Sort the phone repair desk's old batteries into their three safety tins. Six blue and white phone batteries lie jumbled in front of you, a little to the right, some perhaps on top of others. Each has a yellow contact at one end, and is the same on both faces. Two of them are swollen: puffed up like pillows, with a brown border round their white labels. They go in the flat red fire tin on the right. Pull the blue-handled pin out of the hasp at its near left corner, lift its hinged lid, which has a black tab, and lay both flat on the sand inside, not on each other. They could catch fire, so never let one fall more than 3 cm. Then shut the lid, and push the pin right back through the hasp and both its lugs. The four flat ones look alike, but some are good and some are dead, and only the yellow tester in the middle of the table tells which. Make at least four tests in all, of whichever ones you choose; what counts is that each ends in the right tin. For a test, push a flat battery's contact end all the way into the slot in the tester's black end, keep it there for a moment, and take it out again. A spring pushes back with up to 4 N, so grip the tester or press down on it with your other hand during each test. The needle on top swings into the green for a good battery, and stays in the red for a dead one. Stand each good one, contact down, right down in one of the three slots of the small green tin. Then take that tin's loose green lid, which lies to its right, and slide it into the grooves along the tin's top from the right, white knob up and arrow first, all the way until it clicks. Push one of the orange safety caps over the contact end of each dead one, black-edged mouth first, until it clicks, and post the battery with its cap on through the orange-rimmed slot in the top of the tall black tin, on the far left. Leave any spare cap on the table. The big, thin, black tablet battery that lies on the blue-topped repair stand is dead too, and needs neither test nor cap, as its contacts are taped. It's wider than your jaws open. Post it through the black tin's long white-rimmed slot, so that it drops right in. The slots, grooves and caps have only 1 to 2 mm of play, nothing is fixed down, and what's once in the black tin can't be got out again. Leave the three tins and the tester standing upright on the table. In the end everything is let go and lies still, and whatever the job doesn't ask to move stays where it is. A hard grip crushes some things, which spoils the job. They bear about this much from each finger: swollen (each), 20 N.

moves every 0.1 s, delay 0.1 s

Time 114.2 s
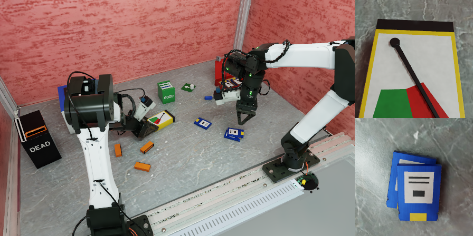C542 R553651414490599498518504598068 L472670425565557550561499421060

R498507501
R497514501
R495526502
R492535505502501500500
R491535507
R490530508503502501500
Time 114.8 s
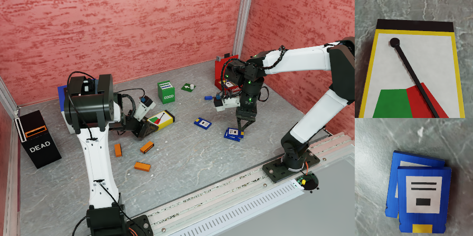C542 R554662413492600495518506598068 L472670425565557550561499421060

R489522509504502502500
R490518508504502502500
R492518507503501501500
R494517506
R495514505
